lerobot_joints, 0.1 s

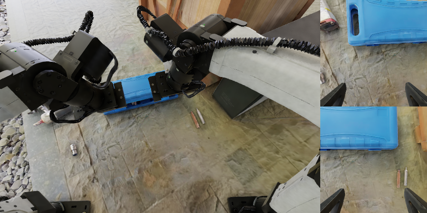R joints 43 108 102 -67 9 27, 325 -41 177, 32 9 -94, 26 -97 0, 90. L joints -35 83 74 -61 -9 -47, 278 150 176, 36 -7 -93, 21 -97 15, 89. Camera 45 4 561, 50 -2 -86, -2 -100 1
{"right_j1.pos": 43.1, "right_j2.pos": 107.7, "right_j3.pos": 101.8, "right_j4.pos": -66.7, "right_j5.pos": 9.1, "right_j6.pos": 27.0, "right_grip.pos": 96, "left_j1.pos": -35.2, "left_j2.pos": 82.7, "left_j3.pos": 73.7, "left_j4.pos": -61.1, "left_j5.pos": -8.9, "left_j6.pos": -46.9, "left_grip.pos": 95}

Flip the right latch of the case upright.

{"right_j1.pos": 43.2, "right_j2.pos": 108.3, "right_j3.pos": 101.4, "right_j4.pos": -66.5, "right_j5.pos": 9.2, "right_j6.pos": 26.9, "right_grip.pos": 96, "left_j1.pos": -35.8, "left_j2.pos": 82.5, "left_j3.pos": 72.9, "left_j4.pos": -62.5, "left_j5.pos": -10.0, "left_j6.pos": -48.1, "left_grip.pos": 95}
